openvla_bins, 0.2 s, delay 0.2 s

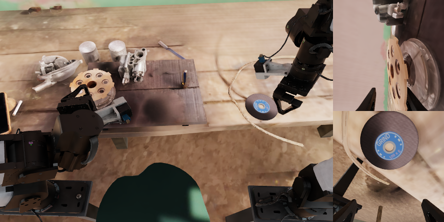R 345 -31 577, 13 63 77, 66 -63 41, 94. L -204 -41 522, -13 -73 68, 4 68 74, 42. Camera 559, 0 -53 -85

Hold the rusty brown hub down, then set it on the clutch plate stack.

128 128 128 128 128 128 255 128 128 128 128 128 128 124
